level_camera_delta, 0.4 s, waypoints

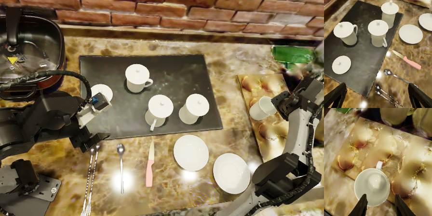R 634 694 378, 44 79 42, 57 11 -82, 43. L -61 604 221, 62 67 40, 54 0 -84, 92. Camera 862, 18 89 41, 98 -20 0

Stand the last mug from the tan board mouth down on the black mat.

R511514494497502501499 L500500500500500500501
